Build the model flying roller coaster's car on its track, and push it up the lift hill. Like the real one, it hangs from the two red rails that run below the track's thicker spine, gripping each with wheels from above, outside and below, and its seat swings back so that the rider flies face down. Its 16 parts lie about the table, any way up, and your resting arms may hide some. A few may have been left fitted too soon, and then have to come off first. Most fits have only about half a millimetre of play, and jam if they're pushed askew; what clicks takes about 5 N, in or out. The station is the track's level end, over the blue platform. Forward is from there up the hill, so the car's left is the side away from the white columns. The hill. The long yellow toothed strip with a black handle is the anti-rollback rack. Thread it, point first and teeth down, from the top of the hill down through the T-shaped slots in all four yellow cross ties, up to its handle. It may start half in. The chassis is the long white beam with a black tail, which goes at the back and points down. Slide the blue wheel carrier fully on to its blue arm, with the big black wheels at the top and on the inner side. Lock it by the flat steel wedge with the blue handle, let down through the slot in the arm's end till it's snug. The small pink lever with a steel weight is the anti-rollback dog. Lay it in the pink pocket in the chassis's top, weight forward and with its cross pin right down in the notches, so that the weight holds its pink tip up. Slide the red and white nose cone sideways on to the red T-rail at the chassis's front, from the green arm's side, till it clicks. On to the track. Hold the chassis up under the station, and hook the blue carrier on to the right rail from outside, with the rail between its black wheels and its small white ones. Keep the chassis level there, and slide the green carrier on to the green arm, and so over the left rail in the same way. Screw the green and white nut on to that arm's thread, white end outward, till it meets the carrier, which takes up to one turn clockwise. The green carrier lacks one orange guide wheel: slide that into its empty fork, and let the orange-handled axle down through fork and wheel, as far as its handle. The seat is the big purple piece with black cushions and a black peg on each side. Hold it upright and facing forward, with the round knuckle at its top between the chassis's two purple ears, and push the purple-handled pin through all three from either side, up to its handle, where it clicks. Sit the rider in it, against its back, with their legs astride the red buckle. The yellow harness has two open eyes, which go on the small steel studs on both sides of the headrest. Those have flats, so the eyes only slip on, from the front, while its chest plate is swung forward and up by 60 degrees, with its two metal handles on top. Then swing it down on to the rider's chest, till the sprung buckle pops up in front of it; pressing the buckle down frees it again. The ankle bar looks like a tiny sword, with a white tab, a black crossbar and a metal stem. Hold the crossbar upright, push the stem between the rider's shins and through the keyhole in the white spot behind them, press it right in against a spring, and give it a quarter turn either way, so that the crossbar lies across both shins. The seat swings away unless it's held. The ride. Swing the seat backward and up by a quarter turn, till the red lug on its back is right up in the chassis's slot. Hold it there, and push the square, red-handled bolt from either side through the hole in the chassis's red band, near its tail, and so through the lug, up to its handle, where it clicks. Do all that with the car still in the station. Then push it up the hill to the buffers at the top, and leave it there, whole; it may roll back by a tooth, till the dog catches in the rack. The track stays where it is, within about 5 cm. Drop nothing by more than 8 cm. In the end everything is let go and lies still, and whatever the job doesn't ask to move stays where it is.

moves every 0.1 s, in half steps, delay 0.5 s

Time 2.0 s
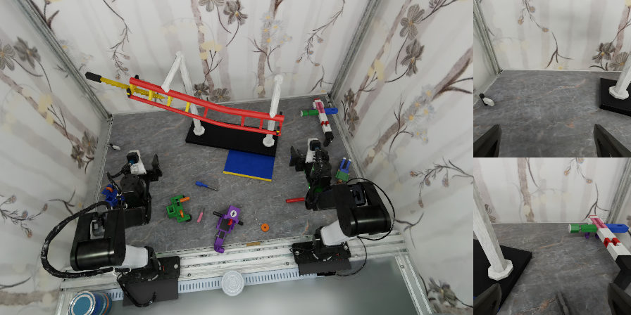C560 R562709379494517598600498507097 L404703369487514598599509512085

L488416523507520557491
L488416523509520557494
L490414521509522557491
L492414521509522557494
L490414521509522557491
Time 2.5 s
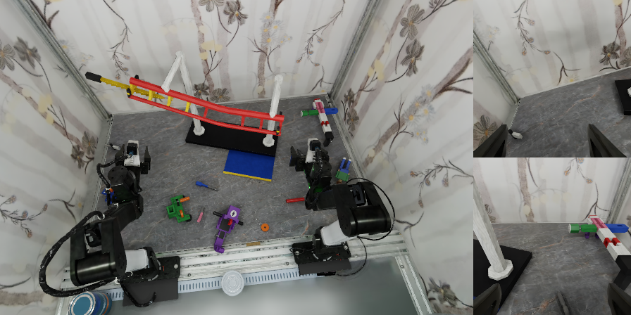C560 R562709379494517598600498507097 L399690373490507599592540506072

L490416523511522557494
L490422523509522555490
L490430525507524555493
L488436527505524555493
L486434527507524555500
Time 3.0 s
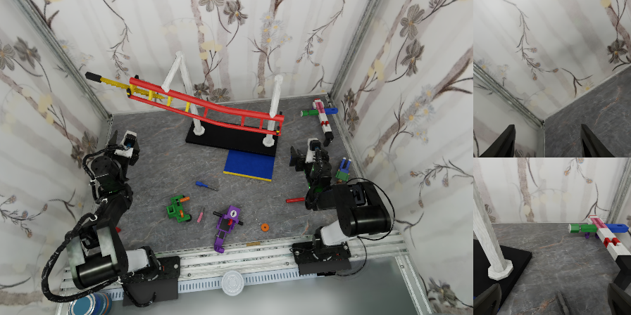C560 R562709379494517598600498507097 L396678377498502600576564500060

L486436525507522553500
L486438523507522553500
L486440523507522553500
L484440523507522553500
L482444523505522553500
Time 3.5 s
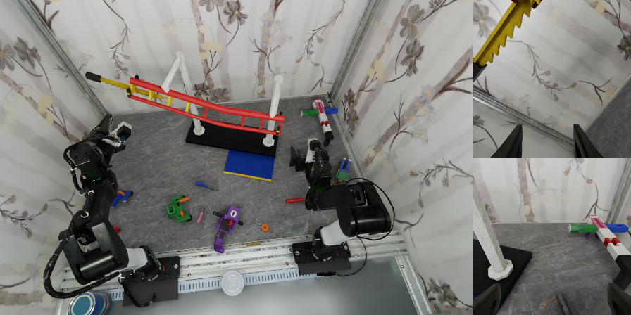C560 R562709379494517598600498507097 L391661382512496599548587498046

L482446521505520553500
L482448521505520553500
L480452518504518551500
L478454518504518551500
L476456518502516550500
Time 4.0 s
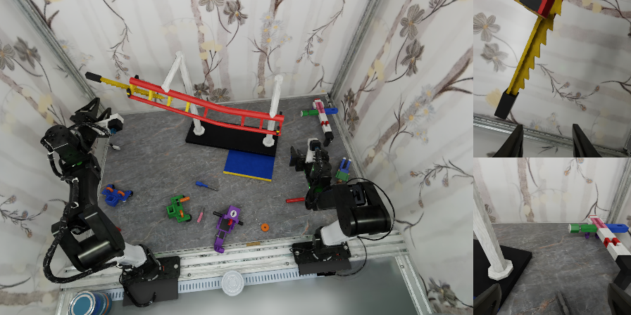C560 R562709379494517598600498507097 L386648387525494597518598501046

L485478511499512536500
L494502503494508520500
L500520500492506505500
L498518500494504501500
L496508502
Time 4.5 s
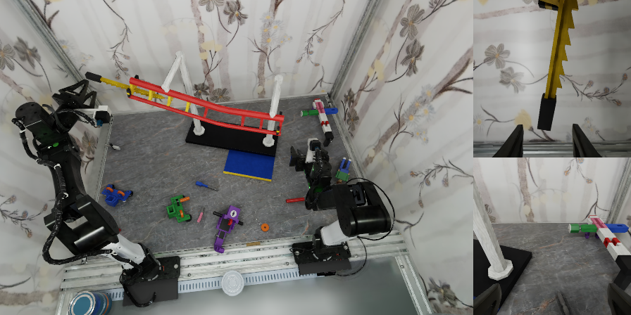C560 R562709379494517598600498507097 L381634392536497593484598509046

L496506502
L494506501
L494506501
L494506501
L494506501
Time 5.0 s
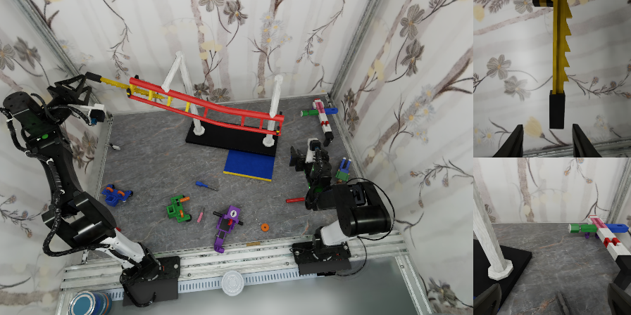C560 R562709379494517598600498507097 L381633392539501592476597509046

L494506501
L494504501
L496500502
L498496500
L500492498
L500492498
L500492498
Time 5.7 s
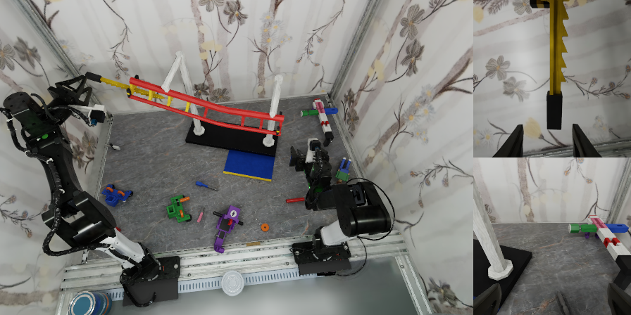C560 R562709379494517598600498507097 L381634393539502592477597508046

L500492498
L500492498
L500492500
L500494500
hold
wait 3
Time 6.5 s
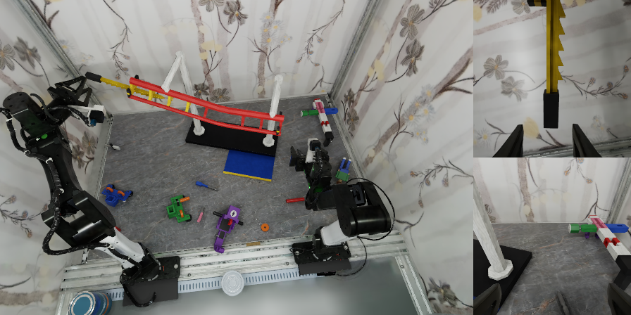C560 R562709379494517598600498507097 L381634392539502592477597508046

L503504514
L506506527
L508506527
L510506527500498500500
L514502525
L516498525
L512498521
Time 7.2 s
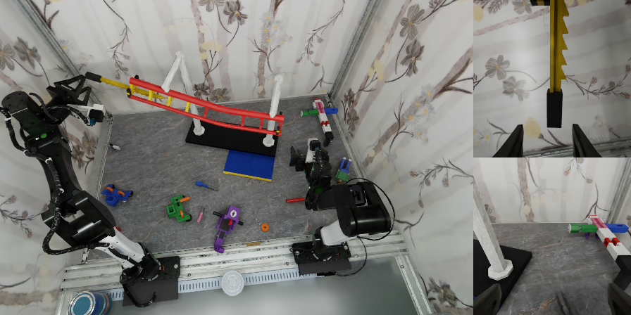C560 R562709379494517598600498507097 L380634393539502592476597508046

L510500521
L510500523
L512498525
L512500521
L511500515
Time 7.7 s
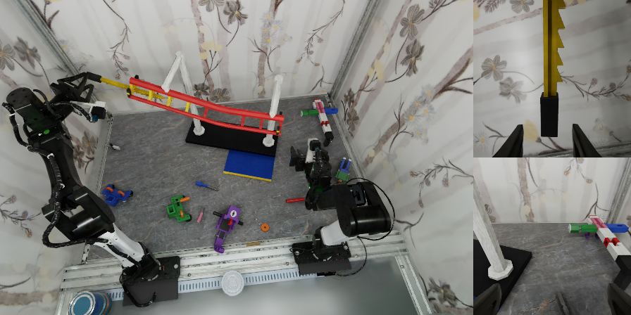C560 R562709379494517598600498507097 L381635397540502592476597508046

L509500511
L507498509
L507498509
L509500509
L507500509
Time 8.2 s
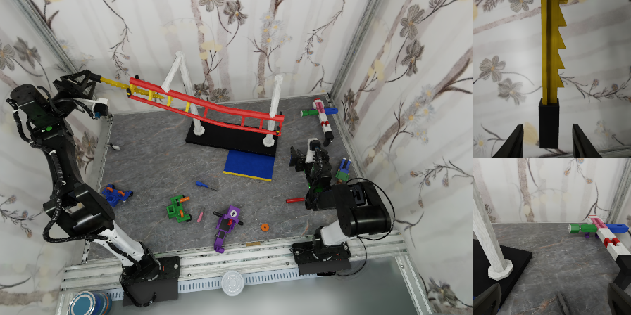C560 R562709379494517598600498507097 L382635400540502592476597508046

L507500509
L507502509
L509500507
L509500507
L509500507
L507500507
L509500507
L507500507
L506500505
L504500504
L504500504
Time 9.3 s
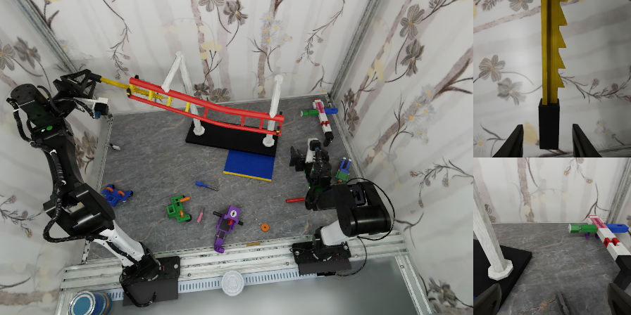C560 R562709379494517598600498507097 L382635400539502592476597508046

L506500505
L504500504
L506500505
L506500505
L506500505
L506500505
L506500505
L504500502
hold
L500500500500498500461
L500500500500498500461
L500502500500498500481
L500500500500498500489
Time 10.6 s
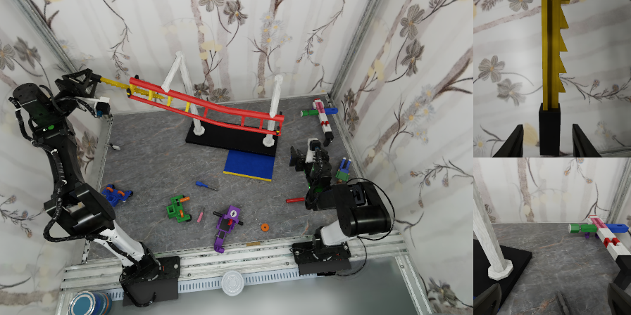C560 R562709379494517598600498507097 L383635401539502592476597508046

L500500500500498500489
L500500500500498500489
hold
hold
hold
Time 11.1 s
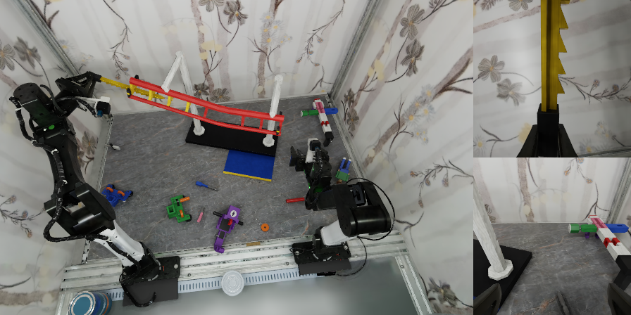C560 R562709379494517598600498507097 L383635401539502592476597508018

hold
L504502498
L510504497498500500490
L514504497
L518506496
L524506496496500502490
L525506494
L527508494
L529508492
L529508494
L531508493
L531510493
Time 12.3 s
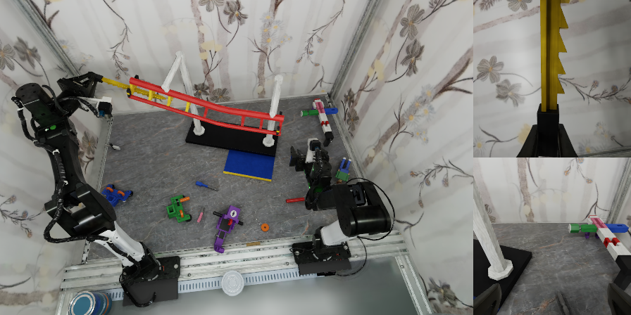C560 R562709379494517598600498507097 L384635401538503593476597506018

L533510493
L533508493498506500490
L533508493498506500490
L533510493498508500490
L537510493498508500490
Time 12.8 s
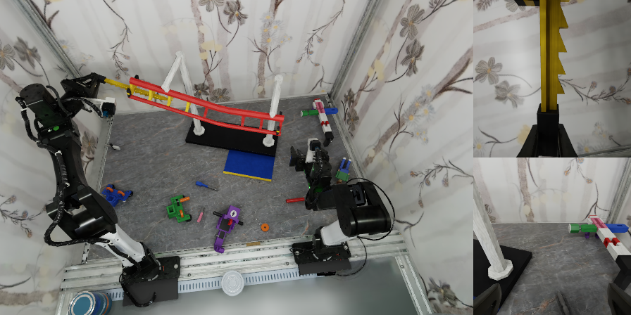C560 R562709379494517598600498507097 L386636400536504593476597505018

L539510493498508500490
L537510493498508500490
L539512493498508500490
L541512494500510498490
L539512493500510498490
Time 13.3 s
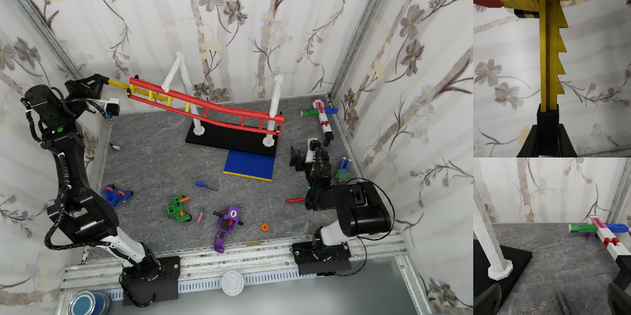C560 R562709379494517598600498507097 L389636400535504594475597504018

L541512494498510500490
L541512494498510500490
L541512492498510500490
L543514492498510500490
L545514492498512500490
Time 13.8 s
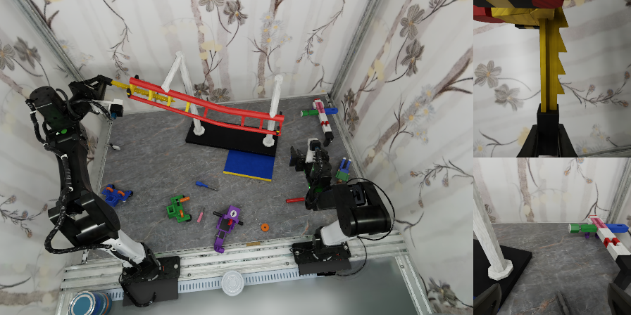C560 R562709379494517598600498507097 L391637399534504594475597505018

L543514492498512500490
L543514492498512500490
L545514492498512500490
L543514492498512500490
L545514492498512500490
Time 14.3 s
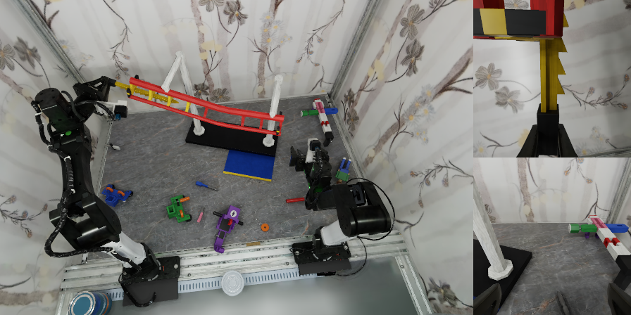C560 R562709379494517598600498507097 L394638398533504594475597504018

L545514492498512500490
L545514492498512500490
L545514492498514500490
L545514492498514500490
L545514492498514500490
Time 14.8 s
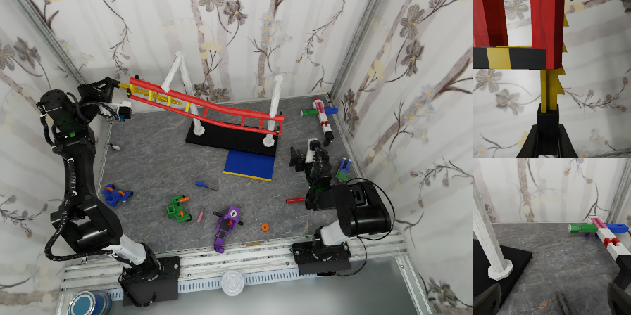C560 R562709379494517598600498507097 L397638398532504594475597504018

L547516492498514500490
L549516492498514498490
L547516492498514498490
L547516492498514500490
L549516492498514500490
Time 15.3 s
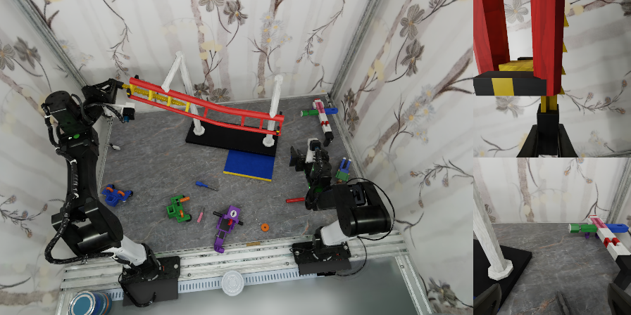C560 R562709379494517598600498507097 L400639397532505595475597504018

L547516492498514500490
L543514492498514500490
L500500500500500500490
L500500500
hold
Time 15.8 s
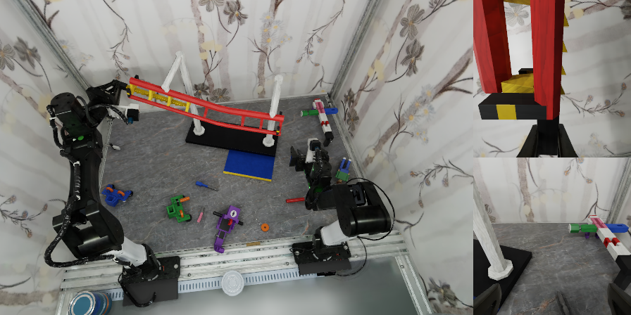C560 R562709379494517598600498507097 L402640396532504595475597504018

hold
L506500497
L510502495
L515504493
L519504494
L523506492
L523506492
L525506492
L525506492
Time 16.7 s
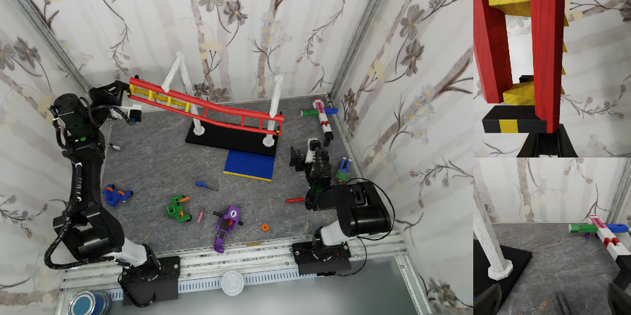C560 R562709379494517598600498507097 L404640396532504595475597504018

L521506492
L519504494
L517504493
L517504493500506500490
L517504493500506500490
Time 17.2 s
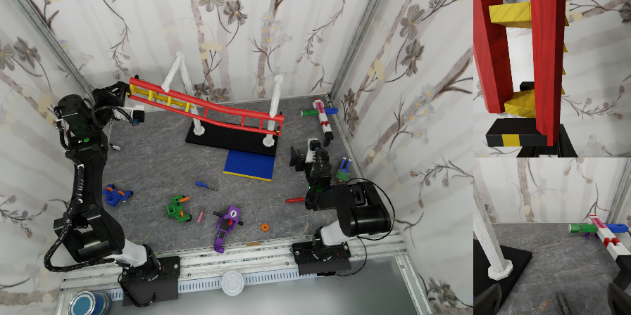C560 R562709379494517598600498507097 L406641396531505595475597503018

L517504493500506500490
L517504493500506500490
L517504493500508500490
L514504495500506500490
L514504495500508500490
L514504495498508500490
L514504495498508500490
L514504495498508500490
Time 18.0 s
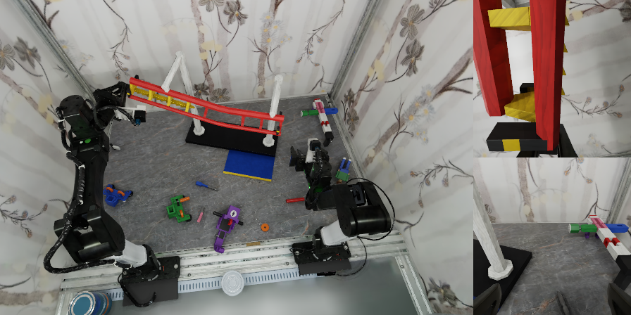C560 R562709379494517598600498507097 L406641396529504596475597503018

L514504495498508500490
L514504495498508500490
L514504495498508500490
L514504495498508500490
L514504495498506500490
L514504495498506500490
L514504495498506500490
L514504495498506500490
L512504495498506500490
R509500511503508512494 L508502497500504500490
R516498521506518527494 L504500498500502500490
R525496532511526537490 L504500498500502500525
R533484539516532544493 L504500498500502500525
R535472541522534544490 L487496485500500500518
R535470539524534546493 L465484469
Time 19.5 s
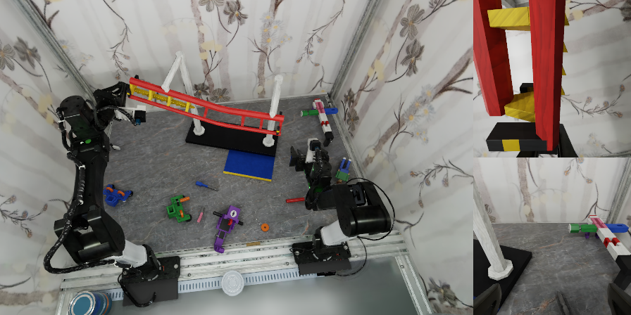C560 R562710379494517598600498507095 L406641396529504596475597503018

R535472537524536546490 L452482456
R535478535524536546494 L444476449504496500500
R535482535524536546491 L445476465506492501500
R537488533524536546493 L451480482506490501500
R538490529524536544490 L462486497504488500500
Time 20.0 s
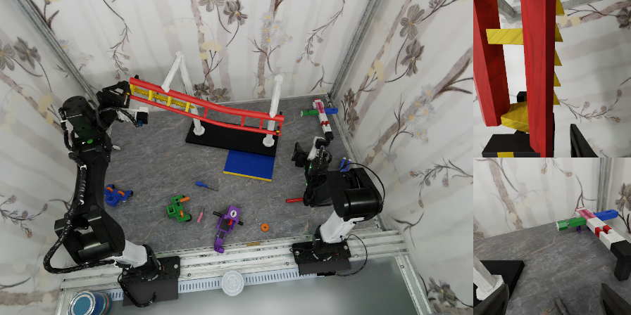C560 R566713384506516599598518491081 L408642395532506595475597502042

R538492527524536544494 L462488501504486500500
R538496527526536544491 L458488502504484500500
R536500527526536542493 L458486502504484500500
R536504525526536542490 L458486502506484501500
R534506523526536542494 L458486502506484501500
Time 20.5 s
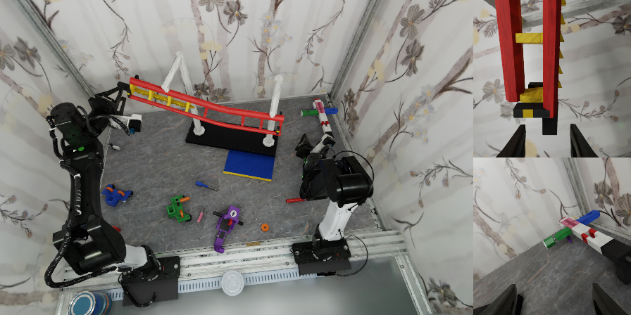C560 R573712392525508597585547474065 L407641388537506593476597504042

R534508521529536541495 L458484502506484503500
R532512521529536541500 L458482502506484503500
R530518521529536539500 L458482502506484503500
R528518519529536539500 L458480500506484501500
R528522519531534537500 L458480502506484501500
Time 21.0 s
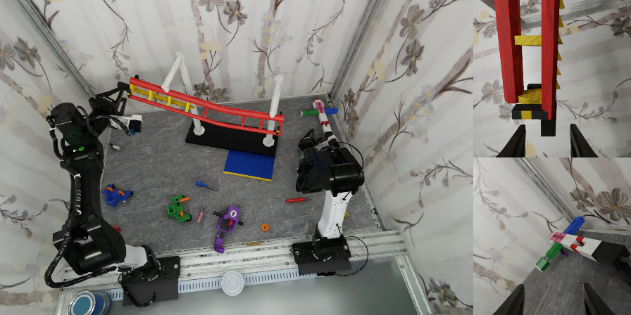C560 R579713397543504590564570467051 L407642388537506593476597503042

R527526516531534537500 L458480502506484501500
R525532516529534535500 L458480502506484501500
R521534516531534535500 L458480502506484501500
R517534516529530533500 L458480500508484501500
R513538511524526528500 L462480503506486501500
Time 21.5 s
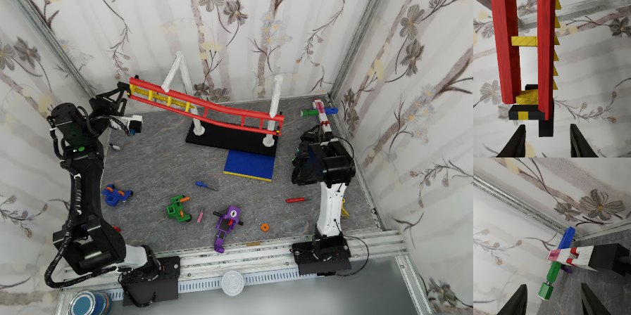C560 R584714403560500580538588471049 L407642388537507593476597502042

R511538507518524524500 L472480502506490501500
R508534503509516515500 L480480502506492501500
R504534502505514512500 L480480502506492501500
R504536502505514510500 L480480502506490501500
R501536508507514513500 L480480502506490501500
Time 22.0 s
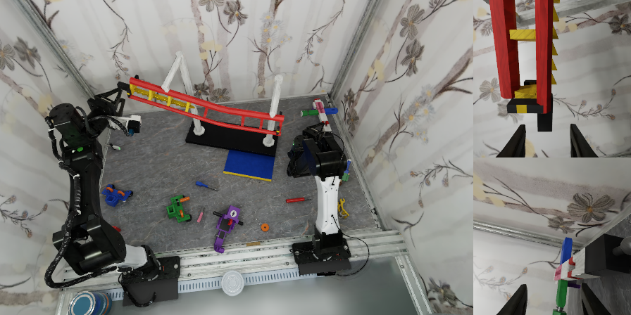C560 R587717408574498568515598488049 L404642387535507593476597502042

R501540508507514513500 L482480502506492501500
R500536504503512510500 L484480503506494501500
R500532502499508506500 L486480503506494501500
R498528498494504501500 L486480503506494501500
R498526498492502499500 L488480503506494501500
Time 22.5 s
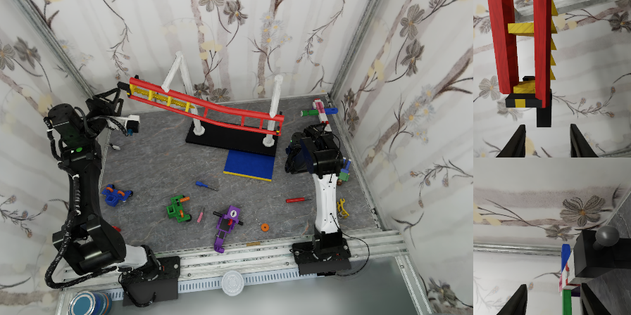C560 R589719409579498561505600497049 L404642387534507594476597502042

R496524500492502499500 L488480503506494501500
R496524500492502499500 L488480503506494501500
R496524500490502499500 L488480503506494501500
R496524500490500499500 L488480503506494501500
R496524502490500499500 L490480503506496501500
